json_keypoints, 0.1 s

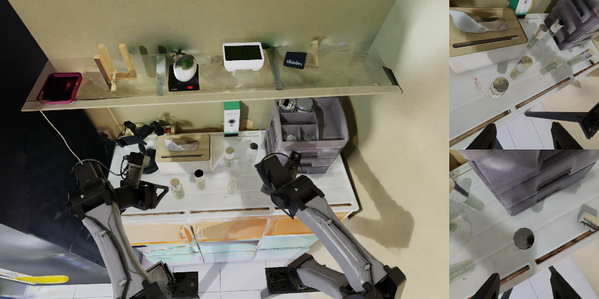R 254 -165 164, 54 -22 -81, -47 -88 -7, 53. L 234 213 221, 52 -56 -64, -42 -82 38, 57. Camera -86 33 903, 55 -3 -84, -5 -100 0
{"right": {"points": [189.3, -138.2, 262.0, 271.0, -132.8, 167.0, 236.6, -196.9, 161.8]}, "left": {"points": [172.0, 280.9, 298.8, 217.9, 181.4, 236.3, 250.3, 245.0, 206.6]}}

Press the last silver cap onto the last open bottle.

{"right": {"points": [191.0, -173.8, 266.1, 272.8, -177.6, 171.2, 230.1, -235.9, 164.5]}, "left": {"points": [179.6, 278.7, 294.4, 218.8, 176.1, 232.5, 262.3, 235.9, 209.5]}}
